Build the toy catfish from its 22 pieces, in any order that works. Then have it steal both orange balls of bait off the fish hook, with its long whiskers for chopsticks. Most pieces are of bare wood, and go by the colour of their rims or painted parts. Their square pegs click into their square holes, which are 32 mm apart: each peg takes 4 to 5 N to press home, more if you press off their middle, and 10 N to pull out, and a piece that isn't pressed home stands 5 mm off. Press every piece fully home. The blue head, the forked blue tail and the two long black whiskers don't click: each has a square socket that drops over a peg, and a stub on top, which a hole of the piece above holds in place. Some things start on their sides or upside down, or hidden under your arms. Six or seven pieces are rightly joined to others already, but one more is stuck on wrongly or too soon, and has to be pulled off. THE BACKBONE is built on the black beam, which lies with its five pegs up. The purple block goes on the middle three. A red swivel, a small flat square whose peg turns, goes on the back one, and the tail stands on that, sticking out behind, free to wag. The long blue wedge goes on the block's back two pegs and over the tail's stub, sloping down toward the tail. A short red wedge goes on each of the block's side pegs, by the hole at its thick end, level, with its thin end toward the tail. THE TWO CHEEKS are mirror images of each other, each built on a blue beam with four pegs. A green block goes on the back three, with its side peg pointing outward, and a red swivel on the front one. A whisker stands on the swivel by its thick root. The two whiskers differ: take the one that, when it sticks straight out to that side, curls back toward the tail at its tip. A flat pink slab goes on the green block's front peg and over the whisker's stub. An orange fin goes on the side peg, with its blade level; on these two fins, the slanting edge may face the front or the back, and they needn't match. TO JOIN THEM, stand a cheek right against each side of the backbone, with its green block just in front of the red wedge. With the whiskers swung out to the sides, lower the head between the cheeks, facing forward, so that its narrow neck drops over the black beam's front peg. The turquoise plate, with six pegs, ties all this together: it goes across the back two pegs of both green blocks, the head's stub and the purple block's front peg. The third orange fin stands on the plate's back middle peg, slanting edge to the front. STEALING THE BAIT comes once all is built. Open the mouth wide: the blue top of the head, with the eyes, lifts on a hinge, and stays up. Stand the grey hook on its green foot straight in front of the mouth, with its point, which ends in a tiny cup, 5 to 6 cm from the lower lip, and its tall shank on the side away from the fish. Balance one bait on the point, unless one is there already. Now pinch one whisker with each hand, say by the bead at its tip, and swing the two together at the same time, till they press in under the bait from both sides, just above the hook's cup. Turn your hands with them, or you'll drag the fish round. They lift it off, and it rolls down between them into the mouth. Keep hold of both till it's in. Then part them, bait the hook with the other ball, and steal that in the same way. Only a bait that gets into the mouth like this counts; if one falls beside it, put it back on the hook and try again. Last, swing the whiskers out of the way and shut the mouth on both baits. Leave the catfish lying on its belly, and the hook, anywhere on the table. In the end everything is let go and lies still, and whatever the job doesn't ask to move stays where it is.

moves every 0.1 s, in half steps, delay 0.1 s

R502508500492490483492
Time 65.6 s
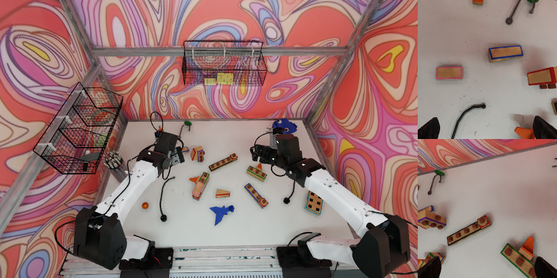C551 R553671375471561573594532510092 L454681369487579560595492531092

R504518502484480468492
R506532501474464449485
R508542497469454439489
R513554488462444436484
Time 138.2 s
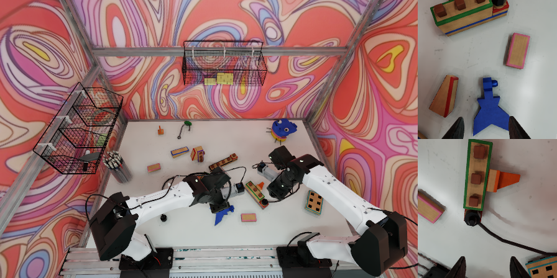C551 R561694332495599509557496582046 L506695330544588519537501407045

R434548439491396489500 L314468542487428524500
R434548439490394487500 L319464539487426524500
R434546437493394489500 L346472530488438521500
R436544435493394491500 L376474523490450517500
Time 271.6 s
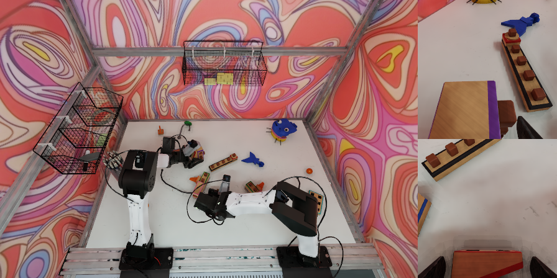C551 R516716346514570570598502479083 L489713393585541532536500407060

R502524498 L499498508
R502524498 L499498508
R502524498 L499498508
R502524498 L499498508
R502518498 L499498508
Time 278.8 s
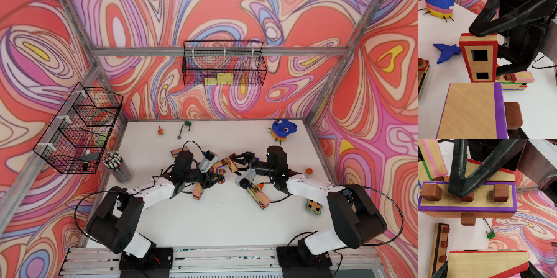C551 R523681362410528533482406530063 L512688352589537524537467413042

R500490498 L498492500
R500492498 L498492500
R495496495 L500492500
R489498493503498506490 L500492498
R485502492501498506490 L500492500
R485506494501500508490 L498492500
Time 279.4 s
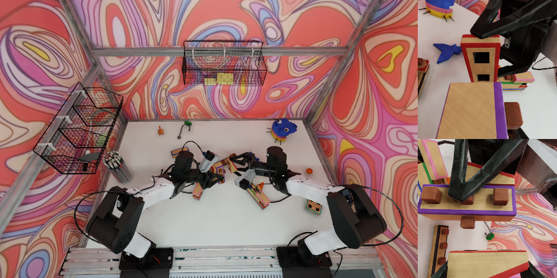C551 R521681361409526532482406528063 L512688352589537524537467413042

R488506497499502506490 L498492500
R490506497499502506490 L498492500
R488504499499502506490 L500492498
R490504501499504506490 L500492498
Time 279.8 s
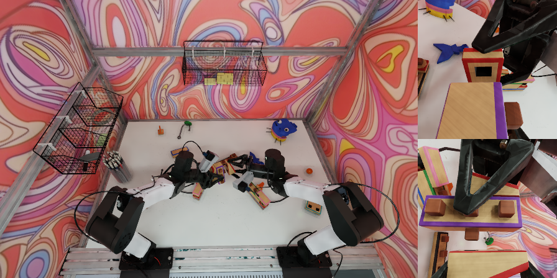C551 R519683360408524530484405527063 L512688352589537524537467413042

R494504503496504504490 L500494498
R499500506496506504490 L500494500
R501500508498506502490 L500496500
R503502508496506502490 L498494500
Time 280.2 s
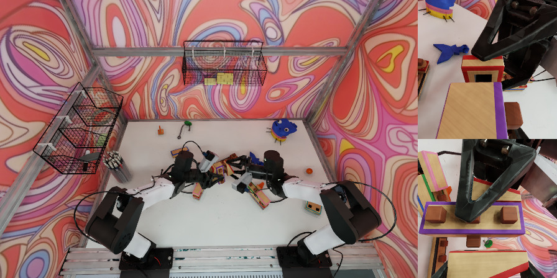C551 R518683359407522530486405527063 L512688352589537524537467413042

R503504508496506500490 L498494500
R503506506496506500490 L500494500
R503506506496506500490 L500494500
R503504506496506500490 L500494500
R503504508496506500490 L500496500
R503504508496506500490 L500494500
R503504508496506500490 L500494500
R503504508496504500490 L500494500
R503504506496504500490 L500494500
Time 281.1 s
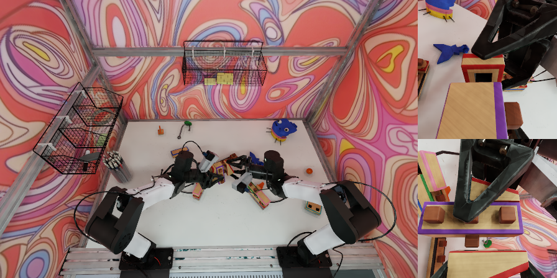C551 R518683359407522530486405527063 L512688352589537524537467413042

R503504506 L500494500
R503502506 L498494500
R503502506 L498496500
R503502506
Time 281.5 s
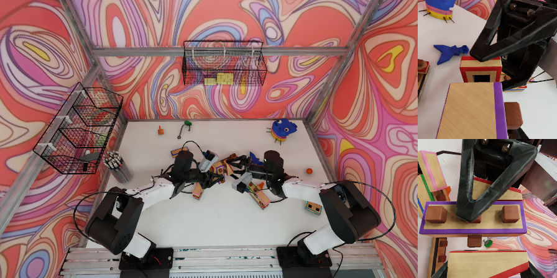C551 R518683359407522530486405527063 L512687352590537525537468413042

R503502506
R500498504
R496494502
R496494502
